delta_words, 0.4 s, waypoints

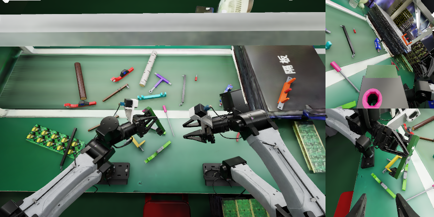R 78 537 133, -91 41 -9, 4 29 96, 45. L -49 588 201, 83 24 50, 51 -70 -51, 27. Camera 773, -1 92 38, 100 2 0

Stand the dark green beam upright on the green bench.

R away 1 tipaway 0 close 1 L right 32 up 55 near 33 tipaway 22 cw 14 tipright 9 close 26
